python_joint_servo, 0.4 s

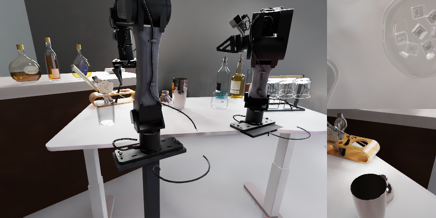R joints -55 42 57 -81 -76 -66, 193 -210 308, 85 49 -21, 50 -87 -1, 92. L joints -2 83 79 -79 5 22, 264 210 175, 11 -8 -99, -41 -91 3, 63. Camera -427 393 276, 86 -42 -30, -44 -90 0
right.servo_j([-0.955, 0.741, 1.000, -1.412, -1.333, -1.148])
right.gripper.move(0.092)
left.servo_j([-0.035, 1.441, 1.372, -1.375, 0.094, 0.387])
left.gripper.move(0.063)

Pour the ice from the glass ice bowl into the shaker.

left.servo_j([-0.178, 1.445, 1.357, -1.302, 0.102, 0.473])
left.gripper.move(0.032)
